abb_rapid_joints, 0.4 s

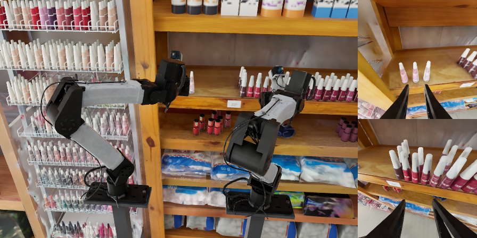R joints -30 46 39 -24 -39 -20, 281 -267 245, 89 22 -39, 23 -97 -1, 53. L joints -50 59 45 -3 -43 -12, 299 56 298, 97 -9 -20, -9 -100 0, 32. Camera -695 -38 749, 85 8 -53, 9 -100 0
T_ROB_R: MoveAbsJ [-29.7,45.6,39.2,-24.2,-39.3,-19.8], vmax, fine, tool0;
T_ROB_R: g_MoveTo 53.3;
T_ROB_L: MoveAbsJ [-50.1,59.0,45.3,-2.8,-43.5,-11.5], vmax, fine, tool0;
T_ROB_L: g_MoveTo 31.9;

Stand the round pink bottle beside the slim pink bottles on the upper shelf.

T_ROB_R: MoveAbsJ [-38.0,53.6,21.8,5.1,-62.2,-26.8], vmax, fine, tool0;
T_ROB_R: g_MoveTo 52.5;
T_ROB_L: MoveAbsJ [-42.0,45.6,44.7,-18.4,-34.2,-10.5], vmax, fine, tool0;
T_ROB_L: g_MoveTo 33.1;
